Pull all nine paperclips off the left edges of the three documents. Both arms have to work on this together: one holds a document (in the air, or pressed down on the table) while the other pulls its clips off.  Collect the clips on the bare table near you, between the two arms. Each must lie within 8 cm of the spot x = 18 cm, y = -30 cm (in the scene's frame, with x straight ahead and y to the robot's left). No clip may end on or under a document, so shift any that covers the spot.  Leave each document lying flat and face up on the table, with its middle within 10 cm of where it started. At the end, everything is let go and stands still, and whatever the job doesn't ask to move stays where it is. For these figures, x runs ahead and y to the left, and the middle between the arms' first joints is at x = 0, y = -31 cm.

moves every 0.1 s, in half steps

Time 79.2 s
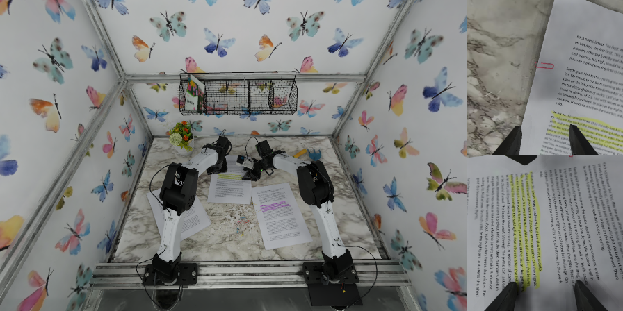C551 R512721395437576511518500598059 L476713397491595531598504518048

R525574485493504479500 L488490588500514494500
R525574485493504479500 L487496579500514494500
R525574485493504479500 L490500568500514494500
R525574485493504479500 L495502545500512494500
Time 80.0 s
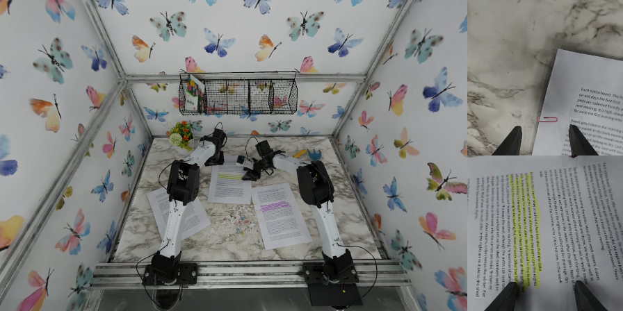C551 R512721395437576511518500598059 L472716409492595529599505513048

R525574485493504479500 L507518518505504491500
R525574485493504479500 L507518518505504491500
R525574485493504479500 L507514518505504491500
R525574485493504479500 L506516520505504491500
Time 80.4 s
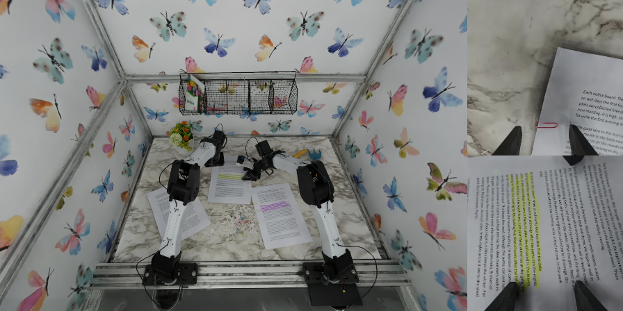C551 R512721395437576511518500598059 L472719410492595529599504513048

R525574485493504479500 L506518517504504493500
R525574485493504479500 L506522517504504493500
R525574485493504479500 L505518515504504493500
R525574485493504479500 L505512515504504493500
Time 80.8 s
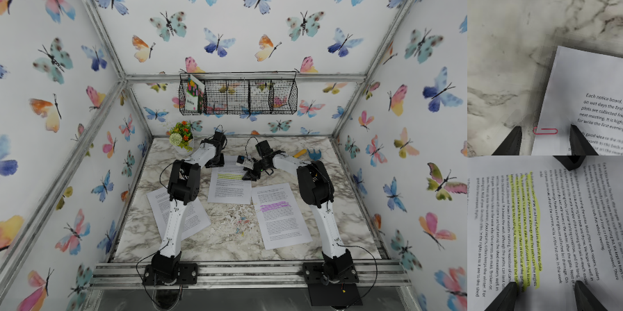C551 R512721395437576511518500598059 L472721410492595529599504513048

R525574485493504479500 L505508515504504493500
R525574485493504479500 L505508515504504493500
R525574485493504479500 L505508515504504493500
R525574485493504479500 L505508515504504493500
R525574485493504479500 L506508514504504493500
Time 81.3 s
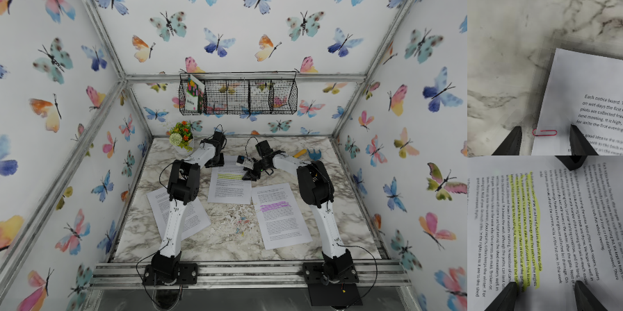C551 R512721395437576511518500598059 L472721410494595530599503512048

R525574485493504479500 L504508513504502496500
R525574485493504479500 L503508508
R525574485493504479500 L503508506
R525574485493504479500 L501506501
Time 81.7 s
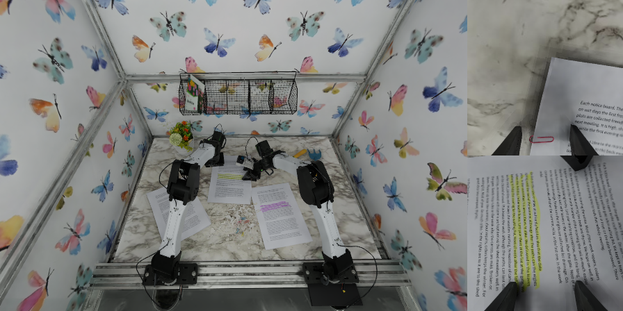C551 R512721395437576511518500598059 L473721412495595532599501511048

R525574485493504479500 L500508500
R525574485493504479500 L500506497
R525574485493504479500 L500506497
R525574485493504479500 L500484497
R525574485493504479500 L500462497
R525574485493504479500 L497466492
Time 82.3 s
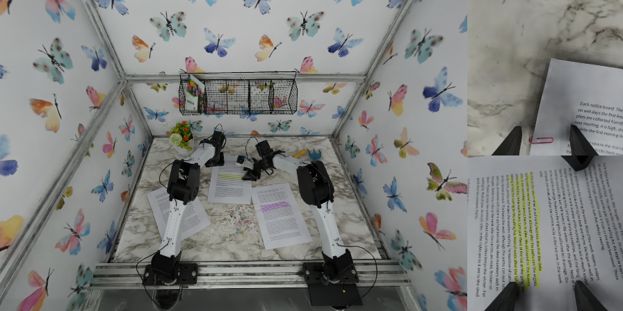C551 R512721395437576511518500598059 L473721412495595531599501511048

R525574485493504479500 L495468485
R525574485493504479500 L495478485
R525574485493504479500 L495484485
R525574485493504479500 L495488485
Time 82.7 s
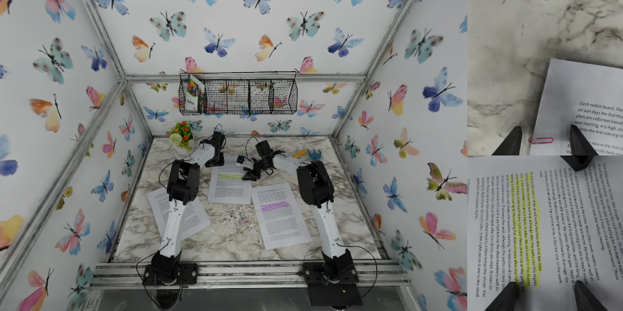C551 R512721395437576511518500598059 L473721412496594532599501511048

R525574485493504479500 L495494485
R525574485493504479500 L495500485
R525574485493504479500 L495506485
R525574485493504479500 L495506485
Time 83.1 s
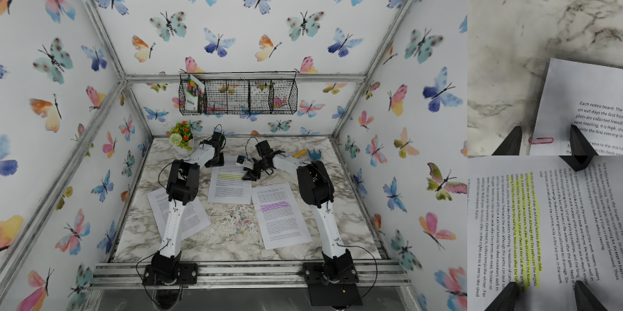C551 R512721395437576511518500598059 L473721412496594533599500511048

R525574485493504479500 L495506485
R525574485493504479500 L495506485
R525574485493504479500 L495506485
R525574485493504479500 L495506485
R525574485493504479500 L495506485
R525574485493504479500 L495506485
R525574485493504479500 L495506485
R525574485493504479500 L495504485
R525574485493504479500 L495484485
R525574485493504479500 L495464485
R525574485493504479500 L495468485
R525574485493504479500 L495472485
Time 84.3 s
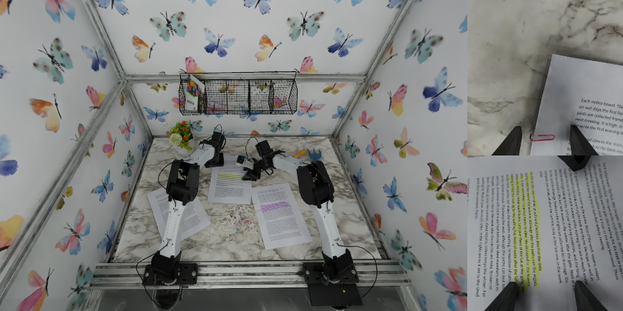C551 R512721395437576512518500598059 L473721411496595532599501511048

R525574485493504479500 L497480489
R525574485493504479500 L497486489
R525574485493504479500 L497490489
R525574485493504479500 L497496489
R525574485493504479500 L497502489
R525574485493504479500 L497508489
R525574485493504479500 L496508490
R525574485493504479500 L497508489
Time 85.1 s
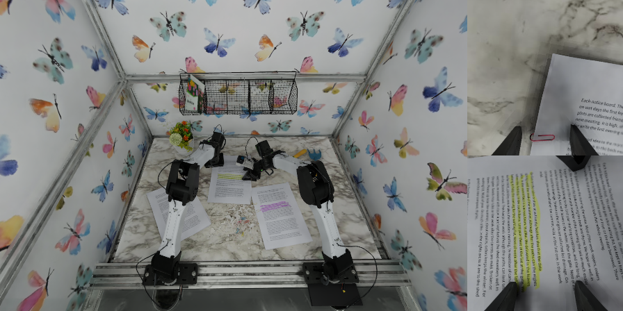C551 R512721395437576512518500598059 L473721411496594533599500511048

R525574485493504479500 L497506489
R525574485493504479500 L497506489
R525574485493504479500 L497506489
R525574485493504479500 L497506489
R525574485493504479500 L497506489
R525574485493504479500 L497506489
R525574485493504479500 L497506489
R525574485493504479500 L497500489496500501484
R525574485493504479500 L497494489496500501484
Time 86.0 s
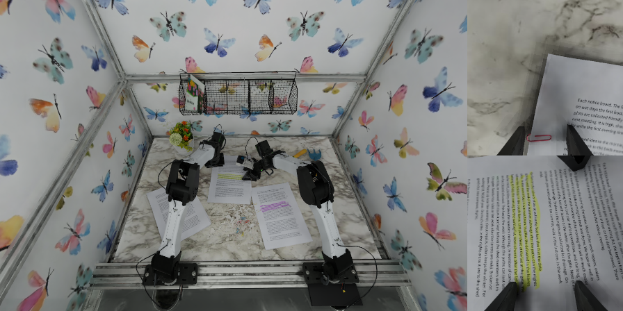C551 R512721395437576512518500598059 L474721411498594533599499511038

R525574485493504479500 L491494489496498504480
R525574485493504479500 L488496486496498504488
R525574485493504479500 L490496487496498504492
R525574485493504479500 L494496486496500504495
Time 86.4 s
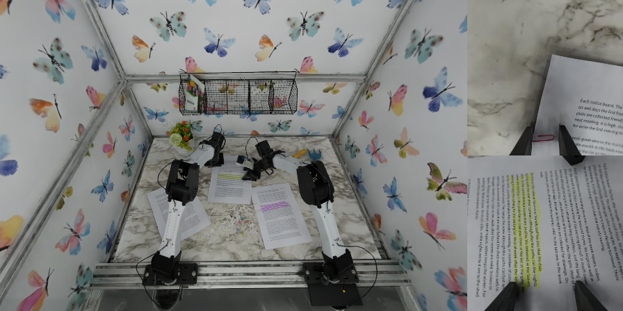C551 R512721395436576512518500598059 L473721412497594533599499511026

R525574485493504479500 L496496487496500504495
R525574485493504479500 L494496486496500504495
R525574485493504479500 L494496486496500504505
R525574485493504479500 L496496487
R525574485493504479500 L493490487
R525574485493504479500 L491484486
R525574485493504479500 L476480488
R525574485493504479500 L463476489
R525574485493504479500 L450472488
R525574485493504479500 L440468490496498504500
R525574485493504479500 L433466489497496506500
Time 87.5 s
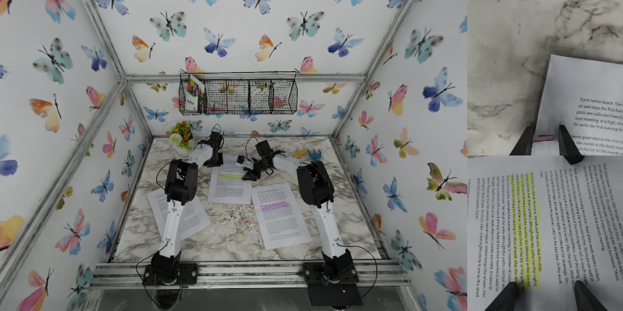C551 R512721395436576512518500598059 L473721411501595532600496508026

R525574485493504479500 L433466489497494509500
R525574485493504479500 L423452490497492511500
R527576484493504479500 L415438493499490513500
R529574484491504478500 L419438494500490514500
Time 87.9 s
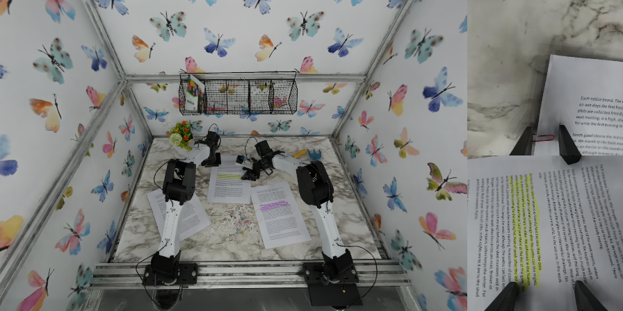C551 R511720396436576513517498598059 L469721411503595531600495507026

R532576481488504478500 L428438494500488514500
R532576481488504478500 L448440497503492511500
R532576481488504478500 L479438496506498508500
R532576481490504479500 L494436500509500505500
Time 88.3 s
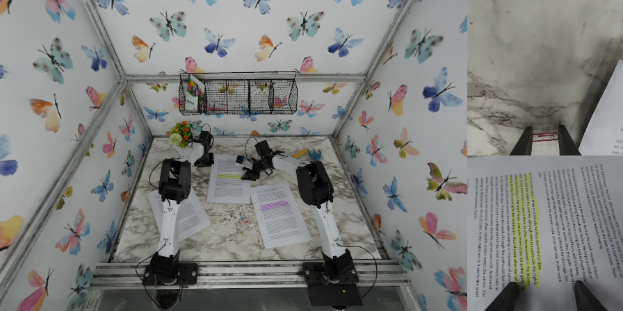C551 R511721396436576513517498598059 L460721410497596528599499512026

R534574482490504479500 L499436501507500504500
R532576481488504478500 L500438503509500503500
R532576481488504478500 L504446507510500501500
R532574481488504478500 L504462507508500500500
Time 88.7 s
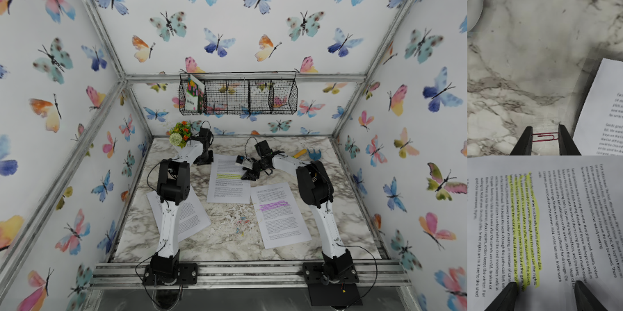C551 R511721396436576513517498598059 L460714410496595530599501512026

R534574482488504478500 L503484506
R532574481490504479500
R531574482490504479500 L500510500
R532574481490504479500 L500510500
R532576481488506478500 L500510500
R532576481488504478500 L500510500
R532576481488504478500 L500510500
R532574481488504478500 L500510500
R532576481488504478500 L500510500
R532574481490504479500 L500508500
R534574482490504479500 L500508500
R532576481488504478500 L500508500
R532576481488504478500 L500508500
R532576481488504478500 L500508500
R532574481488504478500 L500508500
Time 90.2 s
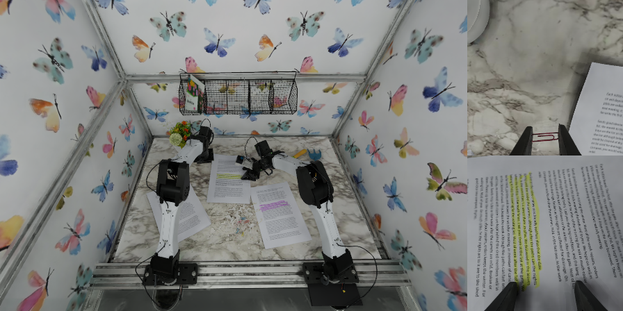C551 R511721396436576513517498598059 L460712411496595532599500512026

R532574481490504479500 L500508500
R534574482490504479500 L500506500
R532574481488504478500
R532576481488504478500
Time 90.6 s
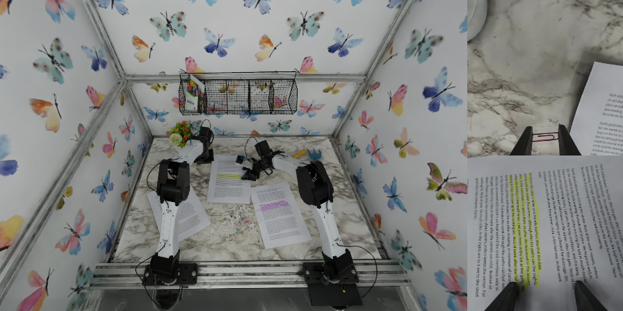C551 R511721396436576513517498598059 L460713411496595531599501512026

R532574481488504478500
R532574481490504479500
R534548482490504479500 L514498480500506500500
R532522481488504478500 L526500458500514500500
R532494481490506479500 L540498436500520500500
R532466484490506479500 L551476430504524499500
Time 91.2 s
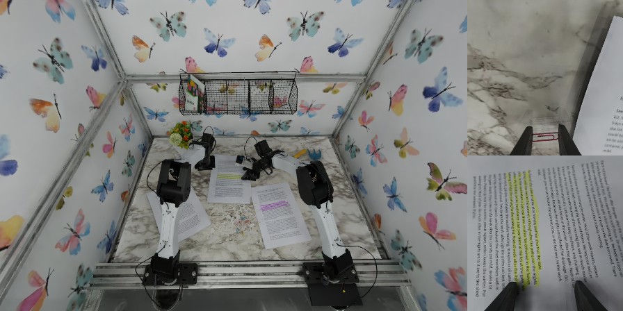C551 R512721395439578512518499598059 L463720402495597525600503507026

R529442484491508483500 L558452442513528496500
R528414485496510487500 L557446447514528494500
R539408477500510494500 L555456442513528496500
R549404469506512500500 L553468437510526496500
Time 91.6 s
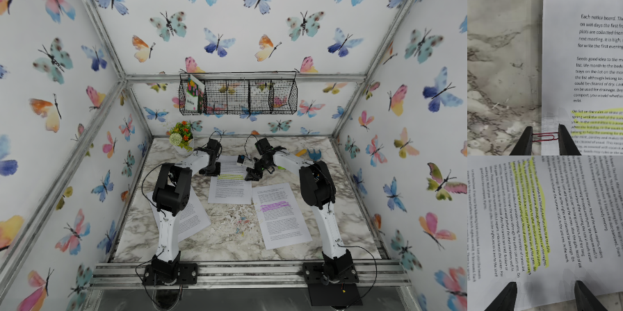C551 R516716391446584509521504598059 L471717392500596528600502494026

R561424459507512501500 L554474433507526496500
R570448456506512503500 L554474433507528496500
R573462465509514503500 L553470434508528494500
R572466469511514505500 L553470434508528494500
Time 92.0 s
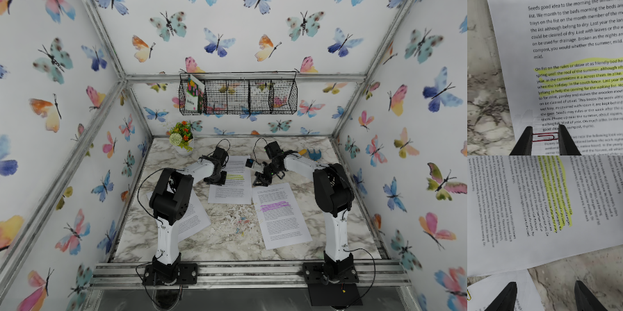C551 R527713380448585508526506596059 L479717380503596528598502481026

R567462470514512505500 L551472433507526496500
R565456473516510507500 L554474433507526496500
R565458473516510507500 L551476430507526496500
R565462470516510507500 L550478428507526496500
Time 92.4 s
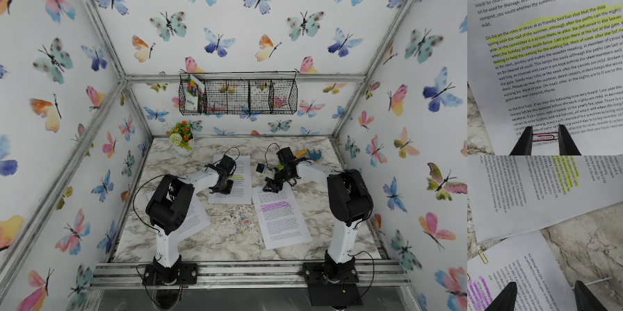C551 R539712372449585512532506594059 L487716368507596528595502468026

R566464466516508507500 L550478428506526494500
R564466465514506505500 L550478428504526496500
R563466466514506505500 L550480428504526496500
R562468462514506505500 L548482427504524496500
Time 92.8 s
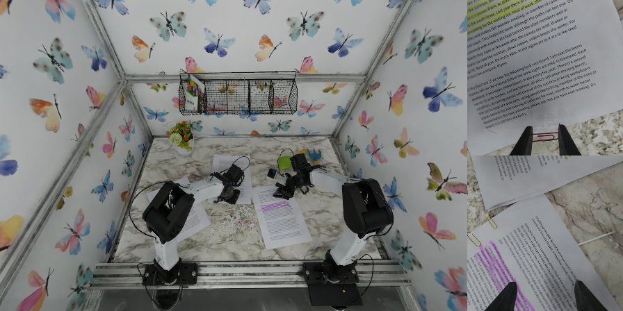C551 R550711364450585516538505592059 L495715357511596527590502456026

R561472459513504507500 L545484427504524496500
R561472456513504507500 L544484426504524496500
R560476458513504507500 L544484426503522494500
R557480452510504507500 L544482426503522494500
